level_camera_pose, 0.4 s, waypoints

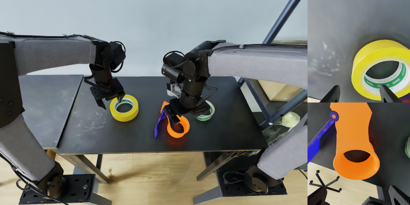R 116 469 280, -2 99 -10, 90 6 44, 92. L -156 495 364, -1 100 0, 85 1 53, 57. Camera 567, 2 80 60, 100 -2 0
R529617320498599490590506544092 L461624341499600500585501553057

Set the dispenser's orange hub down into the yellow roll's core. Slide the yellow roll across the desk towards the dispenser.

R529626317500599487589506546092 L461629339499600499585501553056
